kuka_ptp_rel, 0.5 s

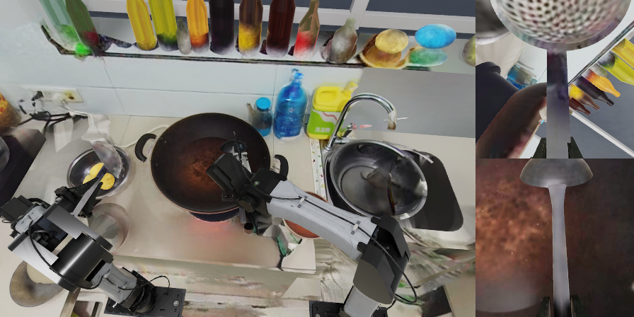R joints 58 101 88 -47 26 41, 295 47 199, 61 13 -78, 18 -98 -3, 18. L joints 64 91 48 -32 82 -52, 269 451 183, 91 -40 -13, 33 50 80, 17. Camera -107 22 905, 57 4 -82, 8 -100 1

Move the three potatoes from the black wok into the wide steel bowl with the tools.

R: PTP_REL {A1 0.03, A2 -0.10, A3 -0.16, A4 0.05, A5 0.01, A6 0.03}
R: GRIP(0.5)
L: PTP_REL {A1 0.00, A2 -0.20, A3 -0.30, A4 0.52, A5 0.08, A6 -0.80}
L: GRIP(0.0)
